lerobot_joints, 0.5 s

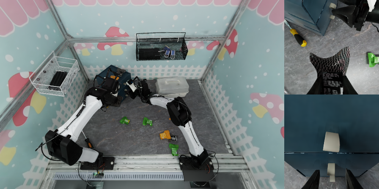R joints 37 137 103 14 -19 -7, 500 146 126, 51 80 -33, 84 -54 1, 44. L joints -22 81 80 -62 -6 -10, 316 198 217, 45 -7 -89, -17 -99 0, 30. Camera -136 30 859, 63 0 -78, 0 -100 0
{"right_j1.pos": 37.5, "right_j2.pos": 137.1, "right_j3.pos": 103.2, "right_j4.pos": 14.0, "right_j5.pos": -19.4, "right_j6.pos": -7.4, "right_grip.pos": 48, "left_j1.pos": -22.0, "left_j2.pos": 80.6, "left_j3.pos": 79.7, "left_j4.pos": -62.2, "left_j5.pos": -5.6, "left_j6.pos": -9.8, "left_grip.pos": 32}

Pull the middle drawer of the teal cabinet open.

{"right_j1.pos": 38.3, "right_j2.pos": 141.2, "right_j3.pos": 110.4, "right_j4.pos": 8.8, "right_j5.pos": -18.7, "right_j6.pos": -7.2, "right_grip.pos": 48, "left_j1.pos": -22.0, "left_j2.pos": 80.6, "left_j3.pos": 79.7, "left_j4.pos": -62.2, "left_j5.pos": -5.6, "left_j6.pos": -9.8, "left_grip.pos": 0}
